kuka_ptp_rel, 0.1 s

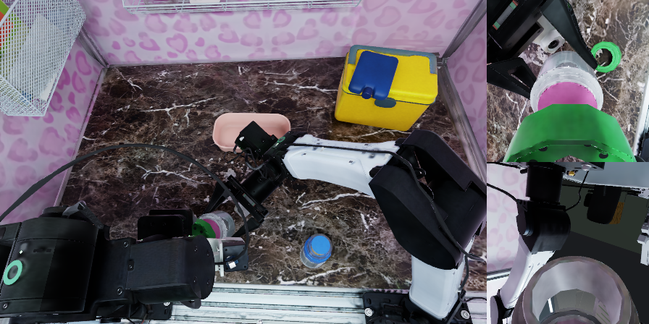R joints 47 115 74 -34 -80 96, 138 90 150, -69 70 -17, -68 -72 -15, 66. L joints -84 65 75 -86 -23 8, 85 116 250, 40 -19 -90, -92 -5 -39, 68. Camera -4 -8 699, 46 9 -88, 4 -100 -8

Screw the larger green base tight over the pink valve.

R: GRIP(24.3)
L: PTP_REL {A1 -0.14, A2 0.05, A3 0.06, A4 -0.15, A5 -0.14, A6 0.04}
L: GRIP(27.1)
